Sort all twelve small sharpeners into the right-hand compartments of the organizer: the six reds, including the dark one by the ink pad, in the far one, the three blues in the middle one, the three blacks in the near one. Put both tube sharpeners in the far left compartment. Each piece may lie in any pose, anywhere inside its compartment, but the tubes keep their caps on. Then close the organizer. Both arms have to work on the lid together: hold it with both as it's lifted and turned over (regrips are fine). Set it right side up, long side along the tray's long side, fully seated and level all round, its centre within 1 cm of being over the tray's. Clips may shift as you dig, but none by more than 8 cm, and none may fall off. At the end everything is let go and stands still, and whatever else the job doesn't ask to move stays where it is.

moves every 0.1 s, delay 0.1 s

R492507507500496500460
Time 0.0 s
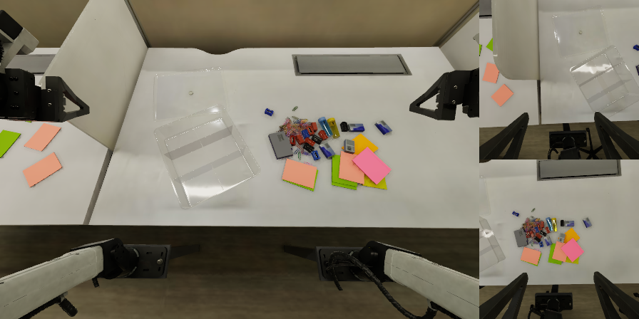C565 R586568308498589546600505495094 L415570304504588546600498493094

R484513514500493500460
R475520523500489500460
R472523529500487499477
R472523532501486499486
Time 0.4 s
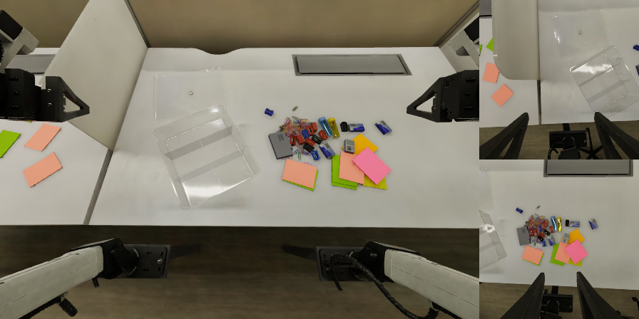C565 R581572310494589544600505503040 L415570304504588546600498493094

R472523533502486499500
R472522533503486499500
R471522533503485499500
R477516526503488499500
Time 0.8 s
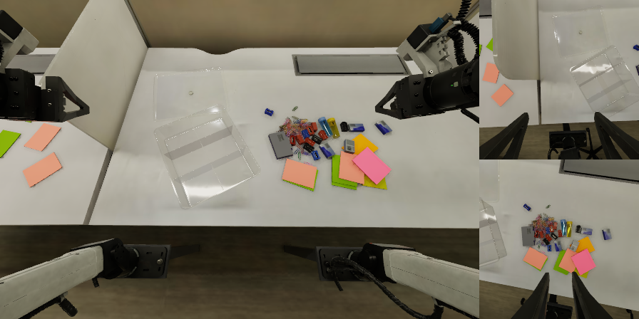C565 R572580318489590541598505517032 L415570304504588546600498493094

R476517526503488499500
R473518527503487500500
R468522530503485500500
R474519524502487500500
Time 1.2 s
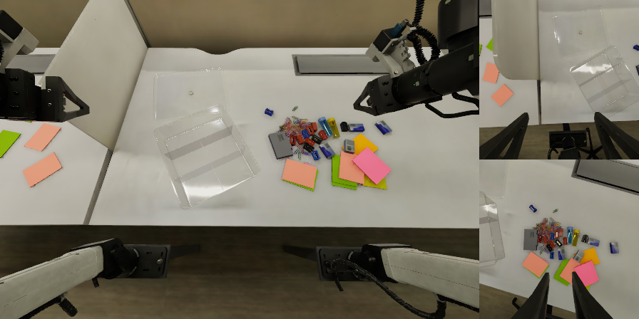C565 R565586325485590541596503528032 L415570304504588546600498493094

R473519524502487500500
R471518525502486500500
R466522529502484500500
R472517524502486501500
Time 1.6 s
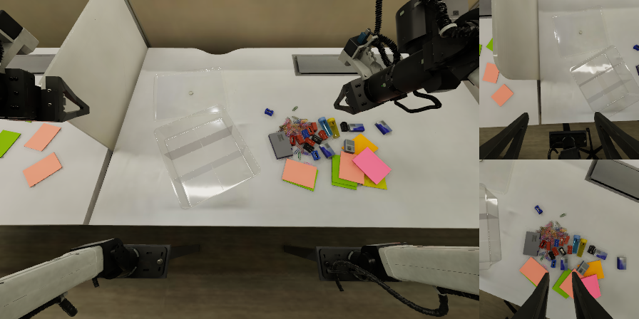C565 R558593332482591538592501540032 L415570304504588546600498493094

R472513526504486501500
R470509528505485501500
R464512533505483500500
R469509527504486501500
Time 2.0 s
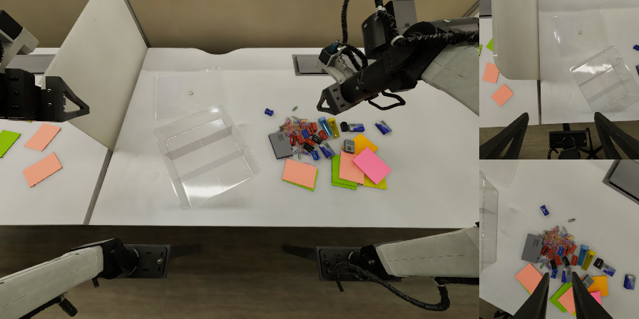C565 R551601337479592534586501551032 L415570304504588546600498493094

R469509526504486501500
R468509527504486501500
R464512532505484501500
R469511525504486501500
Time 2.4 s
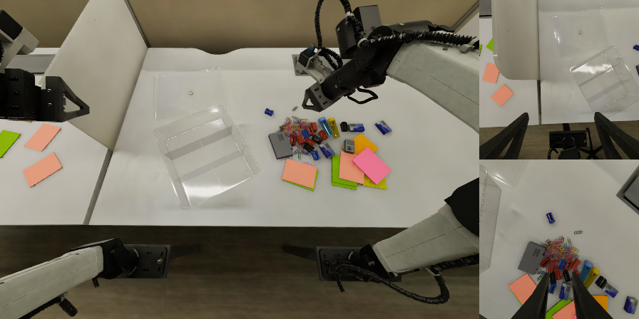C565 R544607344477592532579499561032 L415570304504588546600498493094

R469513524503486500500
R468512526503485500500
R463515530503484500500
R470514520501486501500
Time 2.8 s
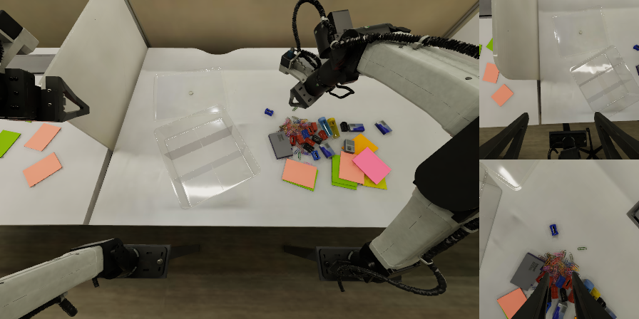C565 R536613352475592530571496570032 L415570304504588546600498493094

R471519516499487500500
R472520516498488500500
R471521517498489499500
R475527508495491499500
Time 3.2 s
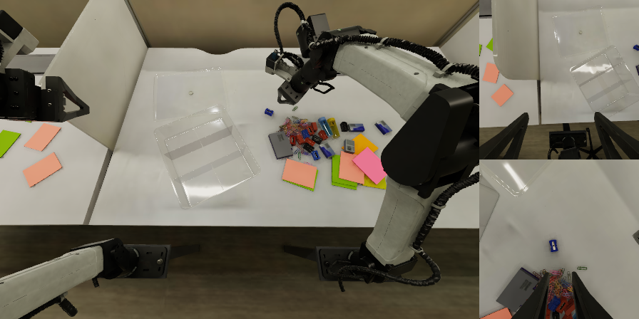C565 R529618360473592529563494577032 L415570304504588546600498493094

R481528500492493499500
R486525497492495499500
R489520497493496500500
R490516495494496500500
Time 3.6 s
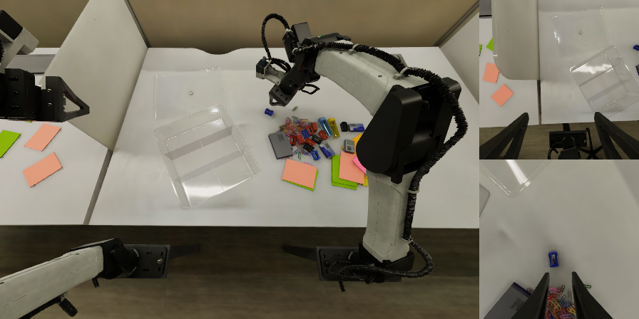C565 R525626363474593525559495581032 L415570304504588546600498493094

R489513495494497501500
R489512496495497501500
R489512496495497501500
R489513496494497501500
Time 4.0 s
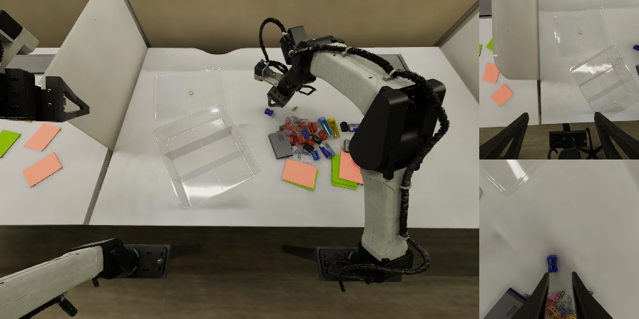C565 R524629365474594524559496581032 L415570304504588546600498493094

R489513496494497501500
R489513495494498501500
R490511492494498501500
R491509491495498501500
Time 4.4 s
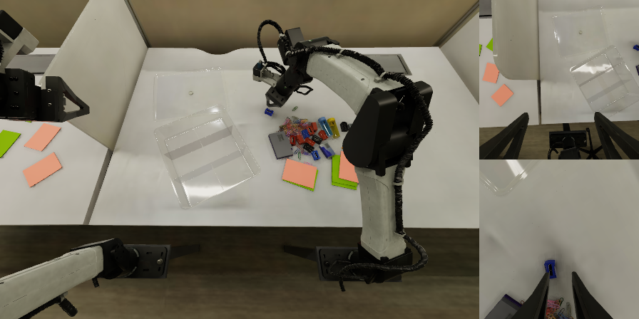C565 R523631366474594523558496581032 L415570304504588546600498493094

R492507491495497501500
R492506492495498501500
R492506492496498501500
R492506492496498501500
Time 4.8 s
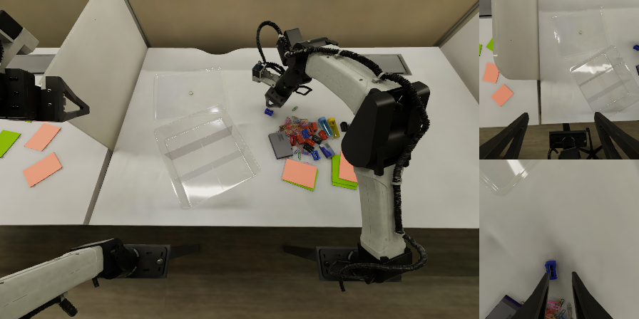C565 R522631366474594522558496581032 L415570304504588546600498493094

R493507491495498501500
R493507491495498501500
R493507492495498501500
R493507492495498501500
R493507492496498501500
R493507491496498501500
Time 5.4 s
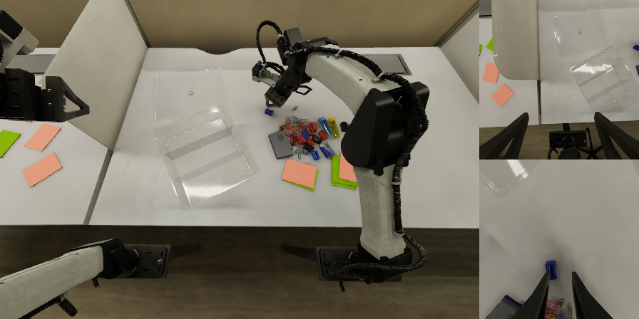C565 R522631366474594522558496581032 L415570304504588546600498493094

R493507491495498501500
R494514487495496499500
R495520483494495498500
R495526479492495497500
R495527479492495497500
R494522486494496498500
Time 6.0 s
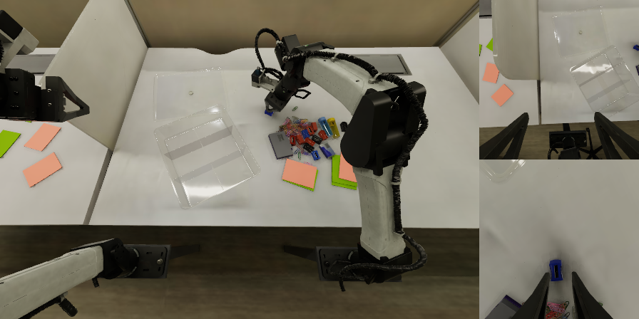C565 R523635363476595518556499583032 L415570304504588546600498493094

R495522489494497499500
R496522492495498499500
R496524492494498499500
R496521493495498499500
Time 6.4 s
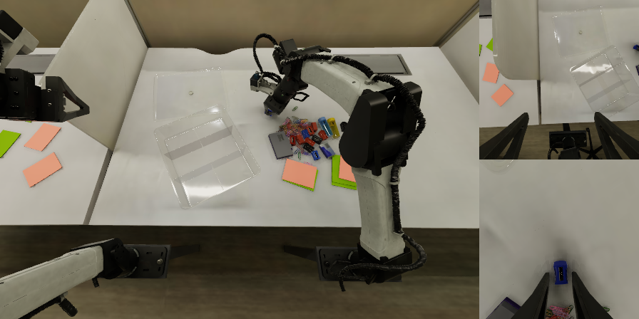C565 R522638361477596515555500583032 L415570304504588546600498493094

R496516494496498500500
R495511494497498500500
R495509495497498500500
R495509495497498500477
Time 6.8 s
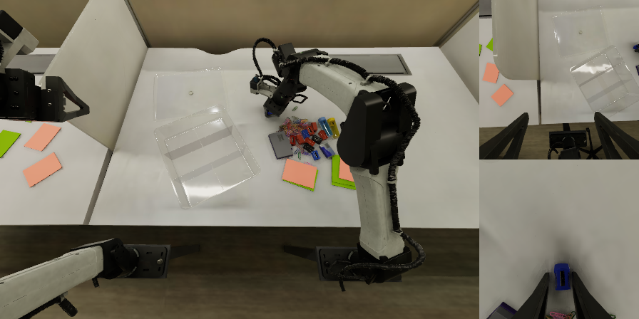C565 R522640361477596514555501583032 L415570304504588546600498493094

R495509495497498500477
R495509495497498500488
R495509495497498500491
R496508495497498500491
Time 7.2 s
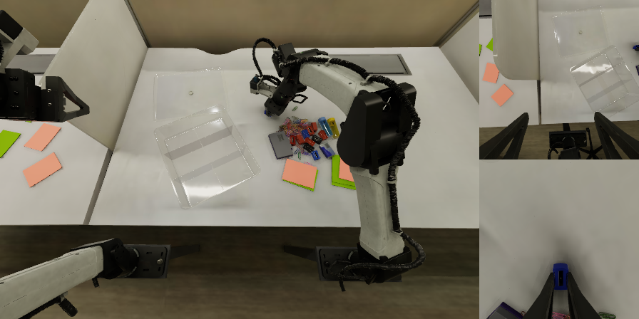C565 R522640361477596514555501583018 L415570304504588546600498493094

R496508494497499500491
R497490494500499501490
R498472494503499502490
R498455494506499503490
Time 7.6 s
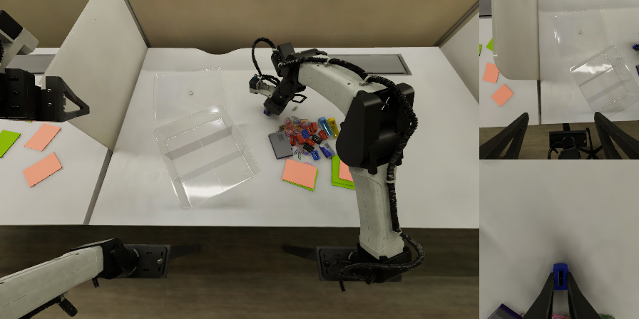C565 R522640362477596514555501584018 L415570304504588546600498493094

R498438494509499504490
R498431495511500505490
R498431496511500505490
R499449495508500504490
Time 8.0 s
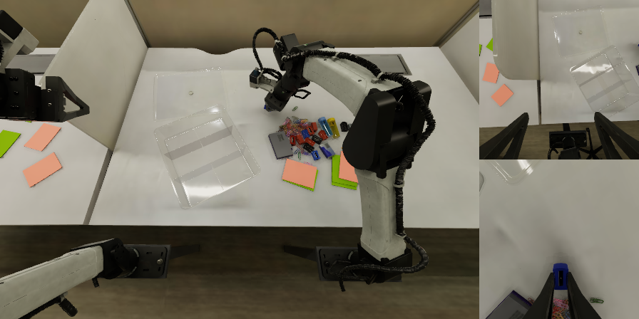C565 R521631361475595519554497584018 L415570304504588546600498493094

R500468494504500503490
R500480493
R500482493
R500481493
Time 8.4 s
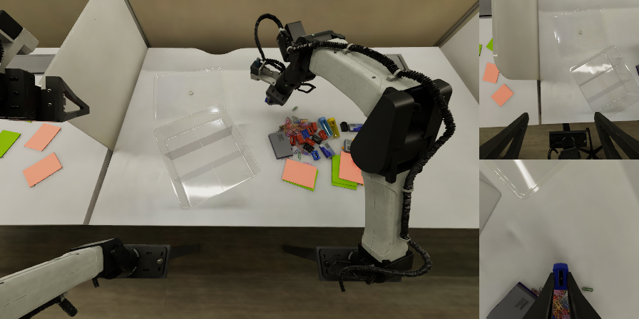C565 R521625362474594523554495584018 L415570304504588546600498493094

R500481493
R500481493
R500481493
R500481493
R500481495
R500480495
R500480495
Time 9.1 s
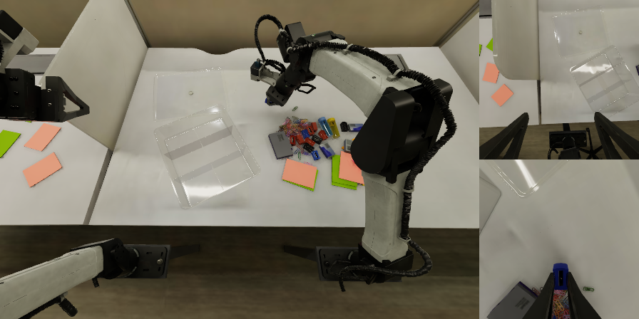C565 R521625361474594522554495584018 L415570304504588546600498493094

R500480495
R500500500500500500490
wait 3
R493492494499502501490
R486485489499504502490
R477478481498507503490
R471470476498509504490
R474467476499510504490
R475471475498513504490
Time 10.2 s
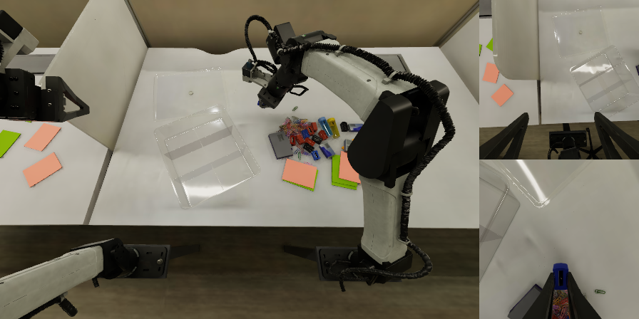C565 R513622356472594521556499583018 L415570304504588546600498493094

R476479474497515503490
R477486474496516503490
R475491473496517503490
R475492474497518503490
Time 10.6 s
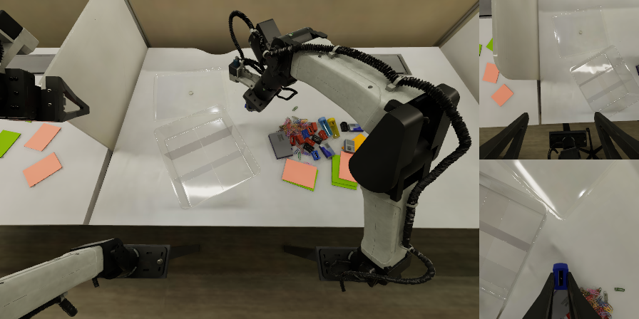C565 R502617347469593519562505578018 L415570304504588546600498493094

R474490478499519504490
R471489481501519505490
R469487484502519506490
R468487485502520506490
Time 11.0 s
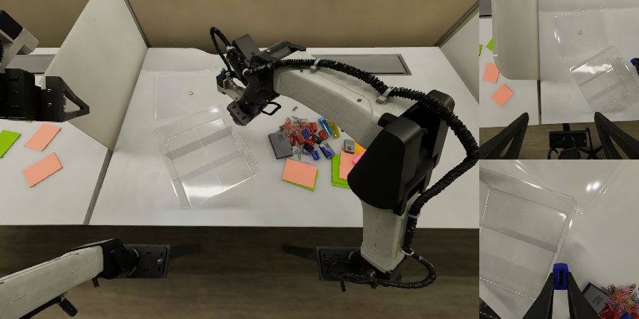C565 R492618335470594515571511570018 L415570304504588546600498493094

R468488486503519506490
R468490485503518506490
R469492486503517506490
R471498488503515504490
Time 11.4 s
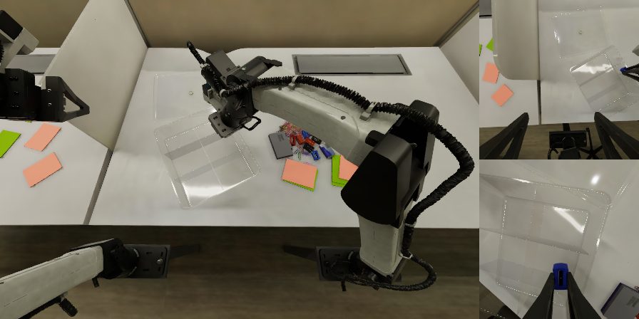C565 R480619326469594516578515560018 L415570304504588546600498493094

R472506491503514503490
R482507498503511501490
R490522505501510498490
R496537510500508495490
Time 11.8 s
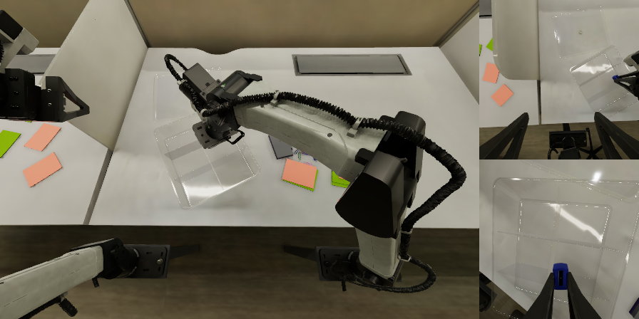C565 R472618318468593517582518555018 L415570304504588546600498493094

R498541512499507494490
R498544512499506494490
R498538511500505494490
R497532512501504495490
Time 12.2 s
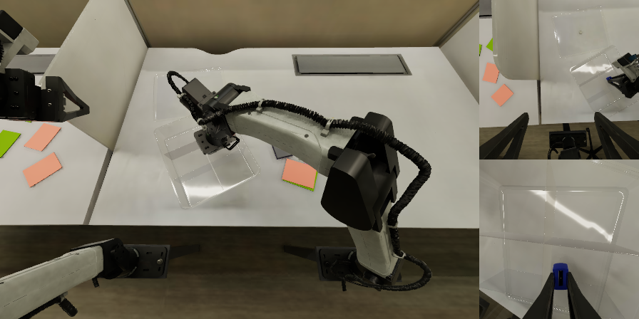C565 R472629318474596513585516551018 L415570304504588546600498493094

R497525512502504497490
R496521512503503497490
R496518512503503498490
R496519512503503498490
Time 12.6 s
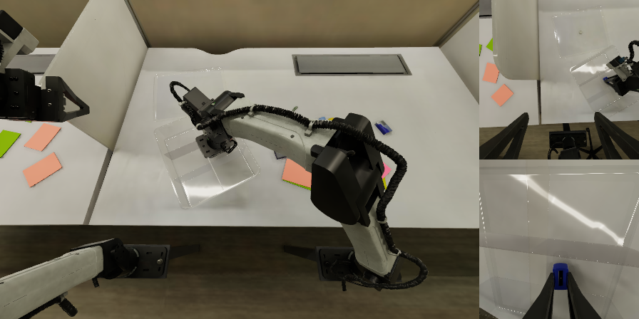C565 R472635318478597510585514550018 L415570304504588546600498493094

R496519512503503498490
R496509513504503499490
R495499514506503501490
R494497514506503501490
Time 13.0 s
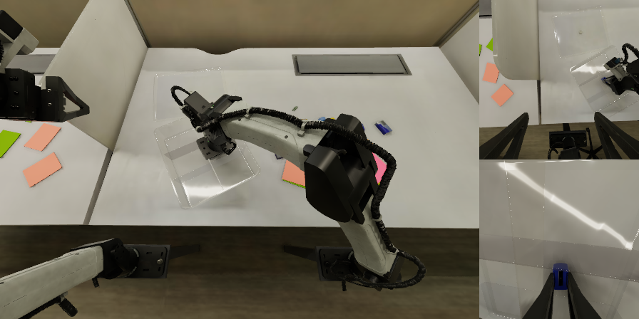C565 R473638318479597509586514550018 L415570304504588546600498493094

R495498513506503501490
R495498513506503501490
R495498513505503500490
R496498513505503500490
R496498512505503500490
R499502510504503499490
R499503510504503499490
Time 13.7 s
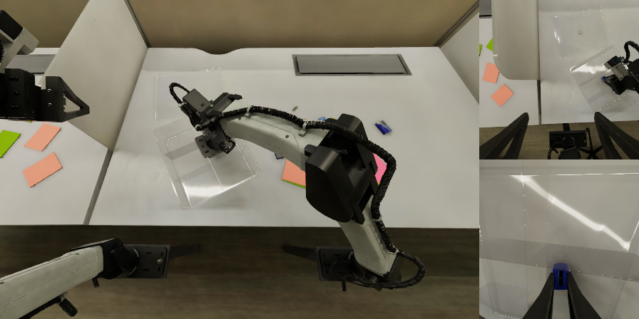C565 R471637319477597510585514550018 L415570304504588546600498493094

R499503510504503499490
R499503510504503499490
R499503510504503499490
R499503510504503499490
R499503509504503499490
R498503508503502500490
R498504505
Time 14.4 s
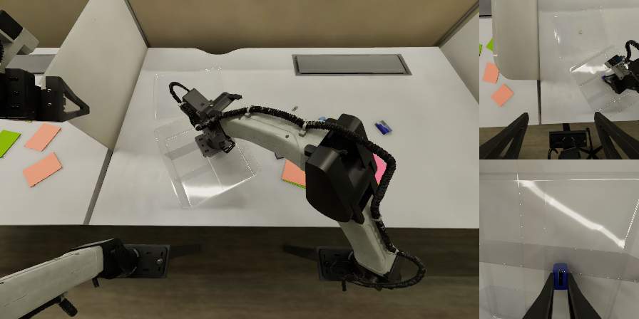C565 R472637320478597513586512549018 L415570304504588546600498493094

R498504503
R498504503
R499504502
R499504502
R499504502
R499505502
R499505502
R499504502
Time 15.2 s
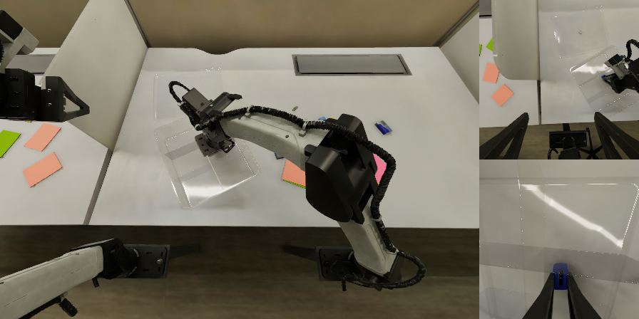C565 R471637321478597514586512549018 L415570304504588546600498493094

R499504501
R499504501
R499504501
R499504501
R499504501
R499504501
R499504501
R499503501
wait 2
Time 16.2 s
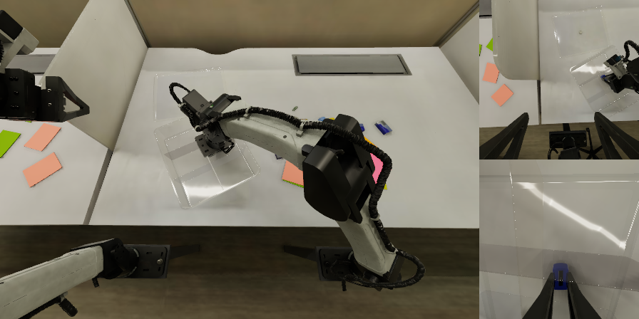C565 R471638321479597514587512549018 L415570304504588546600498493094

R499498501
hold
hold
hold
hold
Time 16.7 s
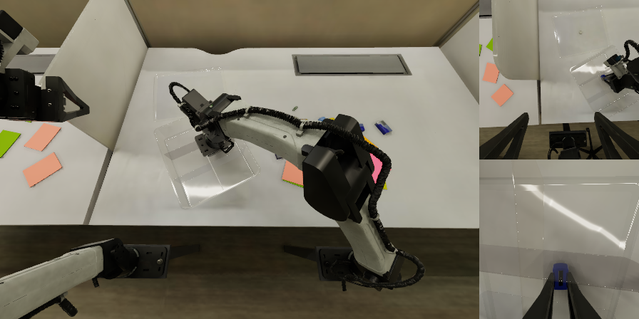C565 R471638321478597514587512549018 L415570304504588546600498493094

hold
R500500500500500500514
R500500500500500500509
R500500500500500500506
hold
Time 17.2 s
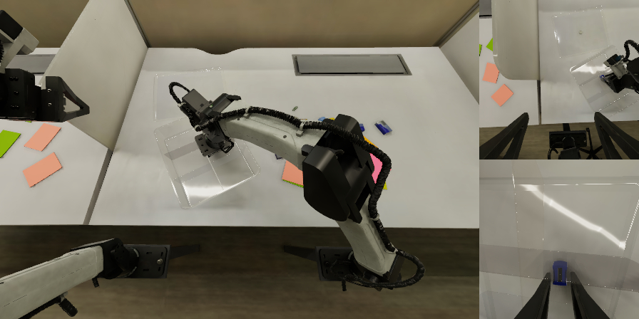C565 R471638321478597514587512549028 L415570304504588546600498493094

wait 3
R500490500501500501500
R500480500502500503500
R500462500505500506500
R500444500507500509500
R503427500509501511500
R508418499510501512500
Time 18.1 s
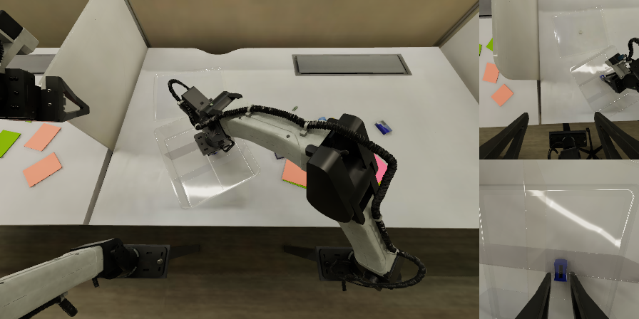C565 R471633322476596517586513549027 L415570304504588546600498493094

R523431496508502509507
R537451494504503504507
R536473495502503501505
R541486498500504499500
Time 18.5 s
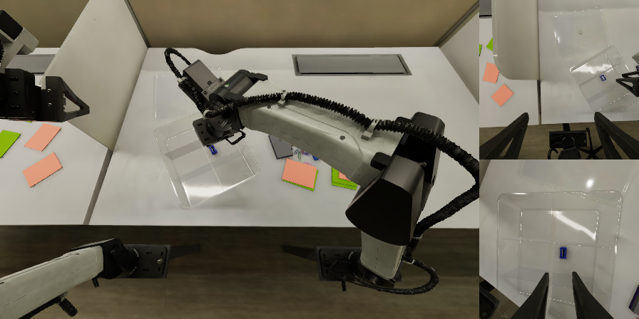C565 R474614320468592524585517549033 L415570304504588546600498493094

R547493498499504497500
R553493496499504496500
R539486498
R539485497501502499500
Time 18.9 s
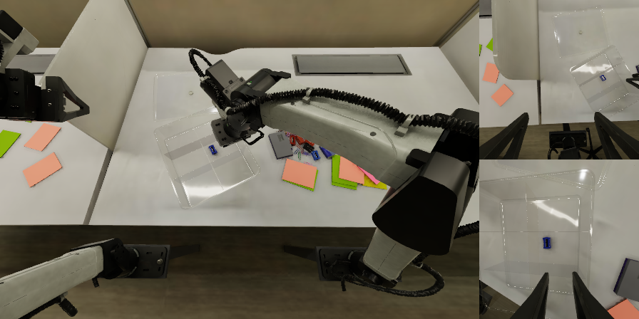C565 R486616320473594522589515543034 L415570304504588546600498493094

R542487495501501498500
R552492492500502497500
R541491495
R541490496501502498500
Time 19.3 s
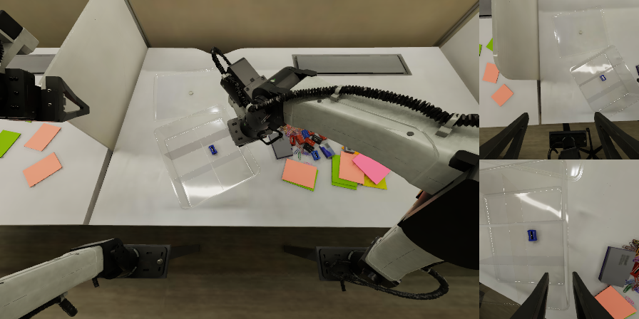C565 R498616320477595522591513539034 L415570304504588546600498493094

R542492495501501498500
R550495492500502497500
R540493493
R539492494501501499500
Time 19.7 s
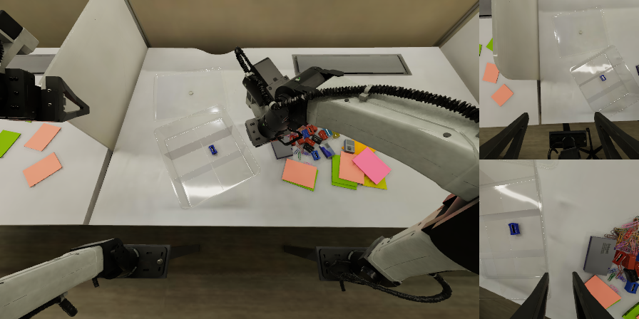C565 R509616320481596522593511535034 L415570304504588546600498493094

R541494492501501498500
R549497489500501497500
R539495492
R539495493501500498500
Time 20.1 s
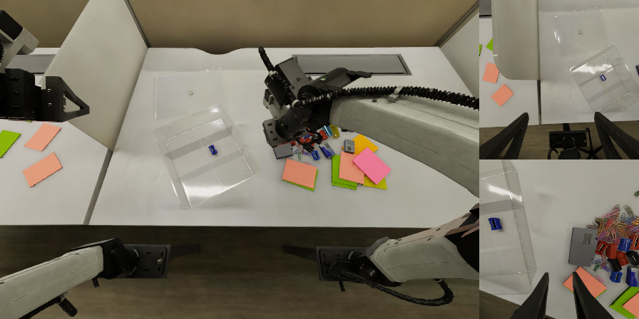C565 R521617319484596522595509531034 L415570304504588546600498493094

R541497491501500498500
R548500488500501497500
R538497491
R536497492501500498500
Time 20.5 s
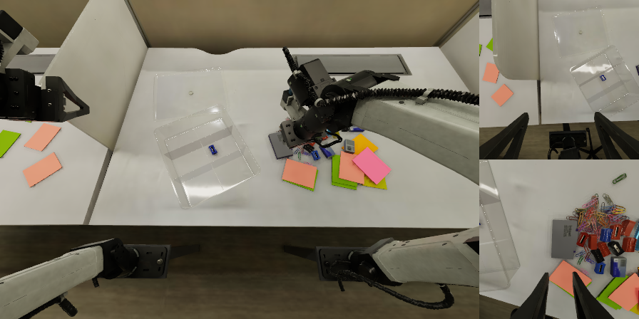C565 R533618319488597521596506527034 L415570304504588546600498493094

R539499490500500497500
R546502487499501497500
R549507488498501496500
R544511488496500496500
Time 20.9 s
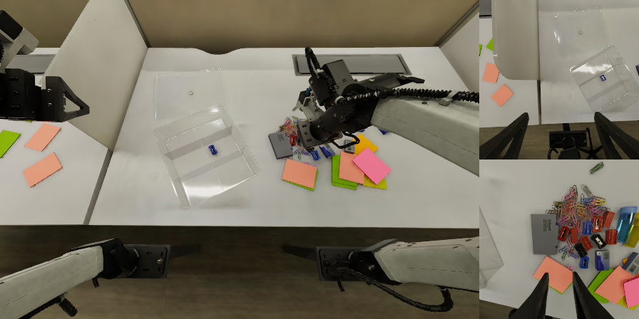C565 R544619319491597520597504524034 L415570304504588546600498493094

R533511488496498497500
R524514489494497497500
R517518489493497497500
R514521488492497497500
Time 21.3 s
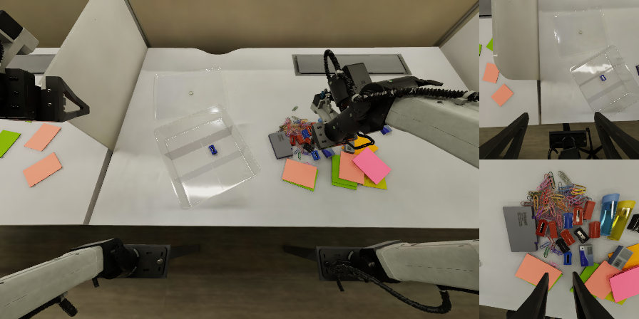C565 R554622319494598518598502522034 L415570304504588546600498493094

R513523488491498498500
R512519488492498498500
R510516488493498499500
R509515488494498499500
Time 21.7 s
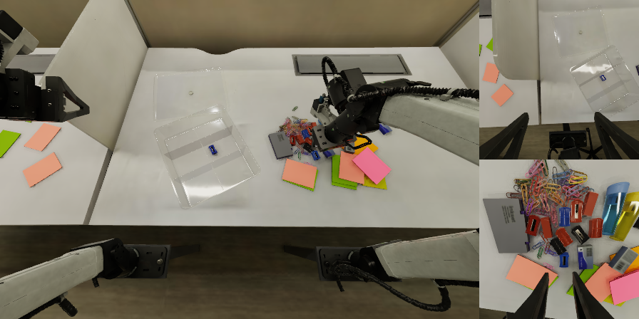C565 R556627319496599512597501522034 L415570304504588546600498493094

R508514489494498499500
R508515488493498499500
R509516488493498499500
R508513488494499499500
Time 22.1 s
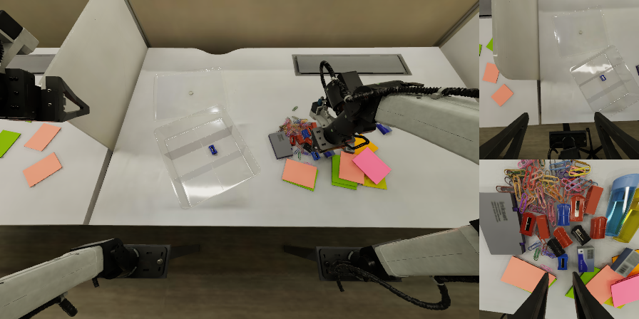C565 R557630318497600509597501523034 L415570304504588546600498493094

R507509489495499500500
R506506489496499500500
R506505489496499500500
R505505489496499500500
R505505489496499500500
R505505489496499500500
R505505489496499500500
R505505489496499500500
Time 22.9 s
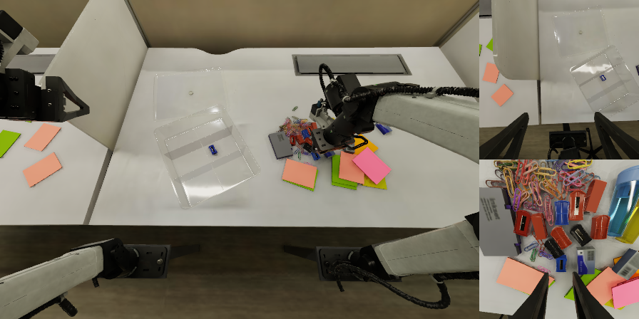C565 R558631318497600507597501523034 L415570304504588546600498493094

R504505489497499500500
R502504490497499500500
R500502493
R500499497
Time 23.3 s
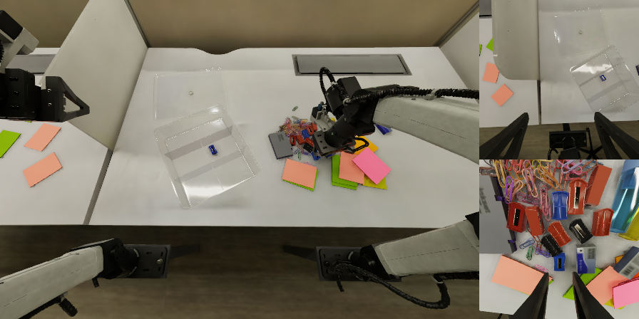C565 R559633317498600505597501523034 L415570304504588546600498493094

R500499497
R500499497
R500499497
R500499497
R500499497
R500499497
R499499497
R499499498
R499498499
R499498499
R499504496498497500500
R499509494496495500500
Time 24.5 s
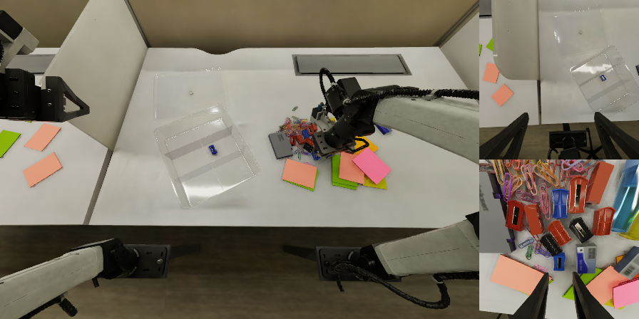C565 R559633316498600505597501524034 L415570304504588546600498493094

R499513493494493499500
R499513494494494499500
R499514494494496499500
R499512496495497500500
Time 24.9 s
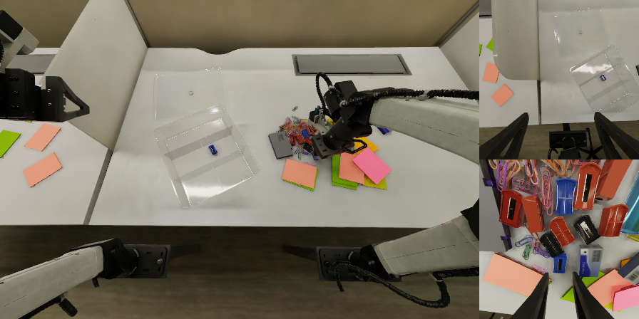C565 R560635315499600501596501529034 L415570304504588546600498493094

R498512496495498500500
R498510497496499500500
R498509500496500500500
R498508502497500500500
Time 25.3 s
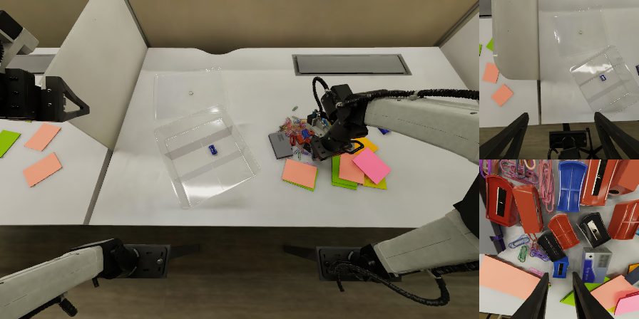C565 R560638314499600498595501530034 L415570304504588546600498493094

R498506503
R497502504
R497500505
R497499505
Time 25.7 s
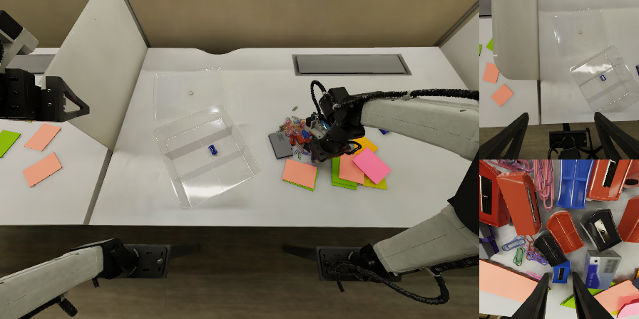C565 R560640313500600495595502530034 L415570304504588546600498493094

R497499505
R497499505
R497499505
R497499505
R497499505
R498498504
R499498503
hold
